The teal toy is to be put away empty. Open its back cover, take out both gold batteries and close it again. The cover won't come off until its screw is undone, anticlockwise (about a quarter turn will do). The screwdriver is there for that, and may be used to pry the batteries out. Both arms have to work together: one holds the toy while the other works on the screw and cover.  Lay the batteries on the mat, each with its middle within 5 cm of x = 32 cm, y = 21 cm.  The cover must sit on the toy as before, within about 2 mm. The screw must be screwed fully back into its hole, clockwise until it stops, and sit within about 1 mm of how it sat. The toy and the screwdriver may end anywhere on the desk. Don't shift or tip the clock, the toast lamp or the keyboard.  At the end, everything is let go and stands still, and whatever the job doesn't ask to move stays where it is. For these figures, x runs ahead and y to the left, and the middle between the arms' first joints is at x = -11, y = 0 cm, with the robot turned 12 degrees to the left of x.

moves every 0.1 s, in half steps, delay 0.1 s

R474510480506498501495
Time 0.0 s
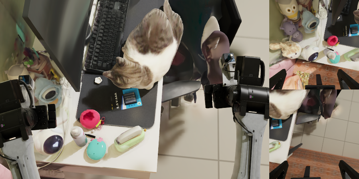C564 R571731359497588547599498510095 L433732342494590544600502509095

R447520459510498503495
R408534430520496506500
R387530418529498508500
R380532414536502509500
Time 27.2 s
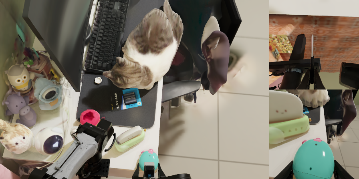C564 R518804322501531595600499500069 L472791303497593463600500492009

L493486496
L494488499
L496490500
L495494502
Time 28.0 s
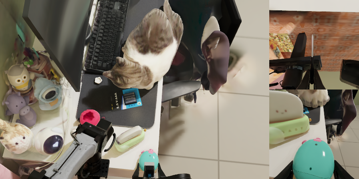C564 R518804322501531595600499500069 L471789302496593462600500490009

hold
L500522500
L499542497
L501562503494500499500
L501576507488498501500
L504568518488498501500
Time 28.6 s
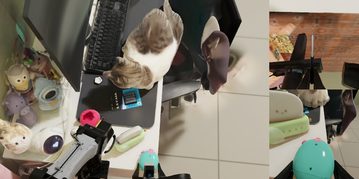C564 R518804322501531595600499500069 L471793302495592461599501490009

L504554522
L505532530
L505518539
L506502550
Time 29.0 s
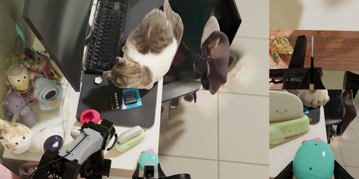C564 R518804322501531595600499500069 L472799305494590457599501490009

L506490555
L503484555508500497500
L506484568520500497500
L507492573534500495500
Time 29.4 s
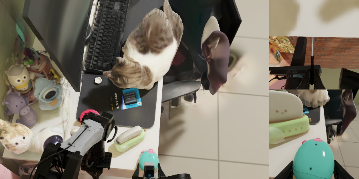C564 R518804322501531595600499500069 L472796309495589454599501490009

L509500579546500494508
L509504583553500493500
L509506583558500492500
L509514579548498493500
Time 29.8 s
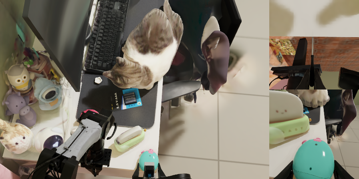C564 R518804322501531595600499500069 L472793313496592462599500489010

L510518573539498495500
L510522568530498498500
L509520565528496498500
L508518558524496497500
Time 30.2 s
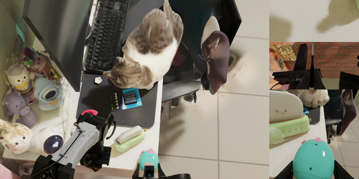C564 R518804322501531595600499500069 L472793316496595470599500488010

L509518554521496497500
L508516551520496497500
L509516547519496498500
L508510542517496497500
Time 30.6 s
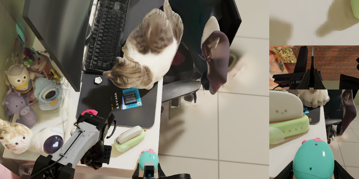C564 R518804322501531595600499500069 L472793318496596473599500488009

L508502538517496497500
L509474536515498497500
L509450536513500496500
L516438535514514494500
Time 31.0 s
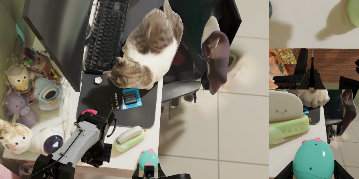C564 R518804322501531595600499500069 L473793320497597475599501489009

L518440527513526491500
L521450515513540488500
L521458495505548491500
L528470485499554493500
